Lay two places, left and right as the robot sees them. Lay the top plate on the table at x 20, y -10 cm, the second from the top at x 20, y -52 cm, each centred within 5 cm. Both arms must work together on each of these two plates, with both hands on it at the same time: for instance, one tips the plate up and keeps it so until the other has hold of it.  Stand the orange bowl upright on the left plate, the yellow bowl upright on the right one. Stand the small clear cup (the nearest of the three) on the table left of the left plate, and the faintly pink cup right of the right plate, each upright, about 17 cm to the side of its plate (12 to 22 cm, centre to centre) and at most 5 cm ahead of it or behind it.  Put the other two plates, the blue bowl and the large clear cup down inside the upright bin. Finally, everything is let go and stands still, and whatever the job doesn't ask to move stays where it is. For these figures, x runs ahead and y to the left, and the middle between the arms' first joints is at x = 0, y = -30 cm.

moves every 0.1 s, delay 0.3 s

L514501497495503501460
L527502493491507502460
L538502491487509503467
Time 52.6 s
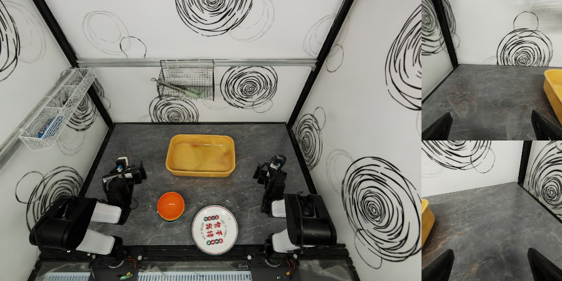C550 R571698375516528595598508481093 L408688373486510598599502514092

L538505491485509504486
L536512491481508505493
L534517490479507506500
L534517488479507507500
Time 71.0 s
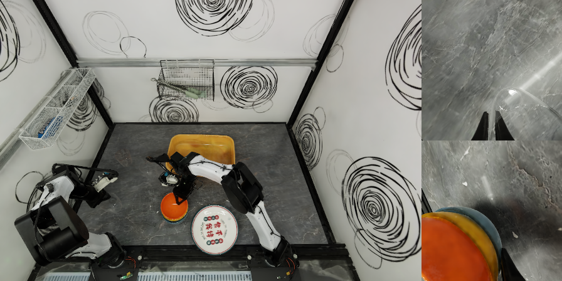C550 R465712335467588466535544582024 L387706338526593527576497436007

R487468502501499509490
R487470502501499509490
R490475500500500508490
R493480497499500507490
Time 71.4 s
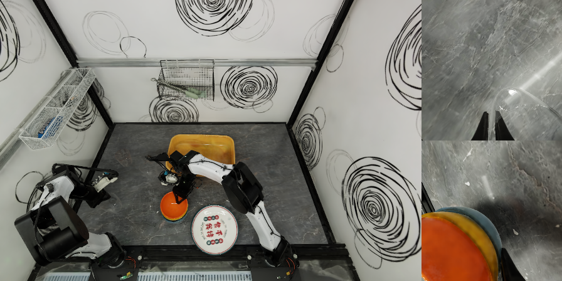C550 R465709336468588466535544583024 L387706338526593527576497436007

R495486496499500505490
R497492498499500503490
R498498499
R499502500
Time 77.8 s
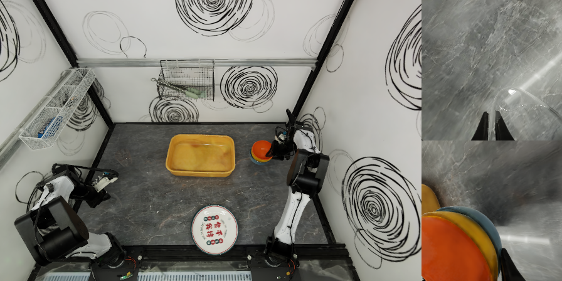C550 R576705394458589520586546478024 L387706338525593527576497436007

R509520490494500497490
R508520490494500497490
R508520489494500497490
R507519490494500497490
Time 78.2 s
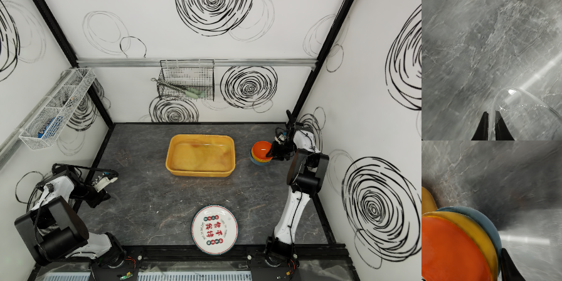C550 R577706394458589520586546478024 L387706338525593527576497436007

R505515492495500498490
R503508496497500498490
R501501498
R500498499
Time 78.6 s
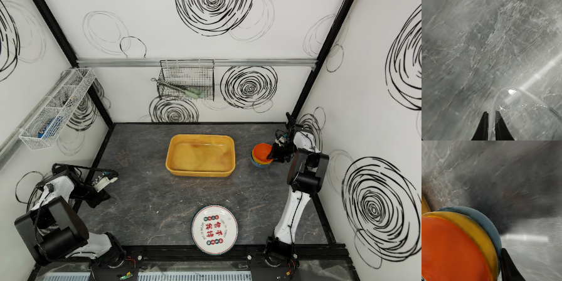C550 R579711392460590516587543476024 L387706338525593527576497436007

R499498499
R499498499
R499498500
R500497500
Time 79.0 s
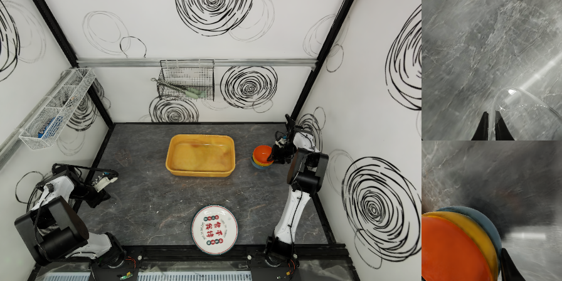C550 R579712392461591515588542475024 L387706338525593527576497436007

R500497501
R500497500
R499497501
R500497501
R500497501501500500533 L500500500500500500517
R500497500501500500533 L500500500500500500517
R500497500501500500527 L500500500500500500513
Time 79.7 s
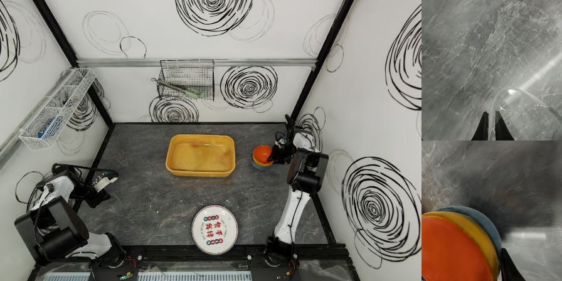C550 R579712392461591515588542475024 L387706338525593527576497436007

R502500500
R503504499
R502505499
R502505499
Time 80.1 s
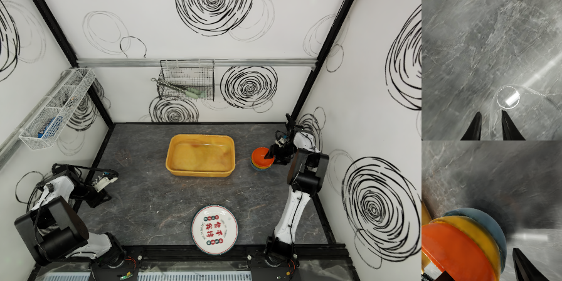C550 R578710392460590517587544476056 L387706338525593527576497436022

R507495497 L498490497
R512484495 L495480494
R515474494 L496472490
R517468493 L500469486
R513466491 L517477481498502499500
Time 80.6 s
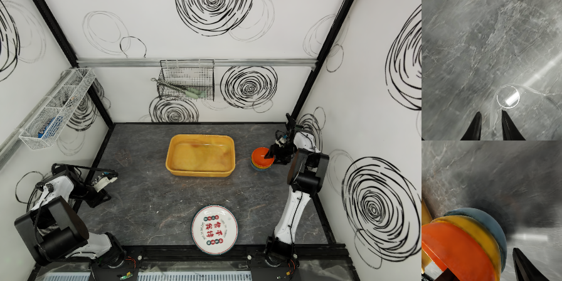C550 R579710392460590517587544476056 L386705338525593527577498436022

R509464489 L530486479497503499500
R505463490 L541496478496502499500
R502461491 L546504477495501498500
R495469483497498500500 L546509477493499498488
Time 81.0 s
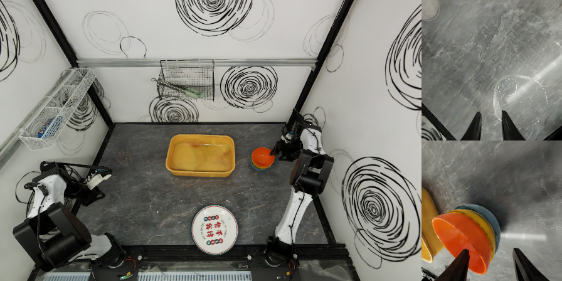C550 R585700392460590519587543476056 L386695336523593530577501436022

R489477474496498501500 L543510479493498498488
R481489463495496504500 L541511480493497499494
R477496459496494505500 L540511480494496499500
R474501459497493507467 L538511480494495500500
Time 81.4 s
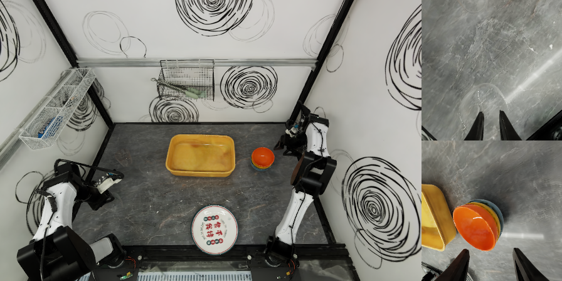C550 R585689390461590520587543477056 L400694331524593527573501432011

R473503462499492508467 L537511481494494500500
R473504465500492509482 L536512482494493501500
R473504466501492509500 L535512484494492501500
R473503467501491510500 L533512486495492502500
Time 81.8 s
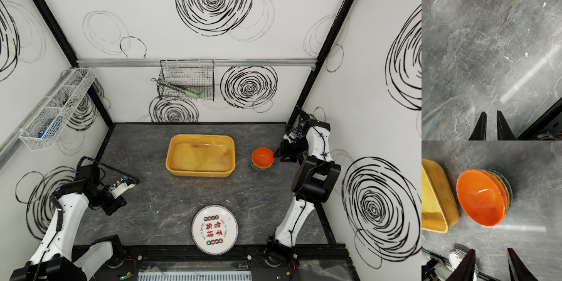C550 R578688376456589513586546479024 L414696326525594523571499430011

R473503466501491510500 L532511488496491502500
R473503466501491510500 L532511489497490502500
R472504464501492510500 L532510490498490502500
R472504464501492510500 L532510492499489502500
